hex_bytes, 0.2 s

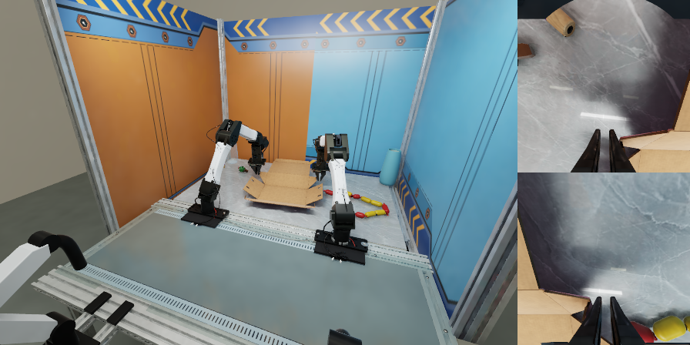R 359 585 1265, 4 99 16, 97 0 -25, 11. L -7 587 1362, 5 99 16, 97 0 -25, 12. Camera 634, 0 39 92, 100 0 0

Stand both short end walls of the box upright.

76B82F6AB8007B780AA8D7437D56C980D7A47F4A8D
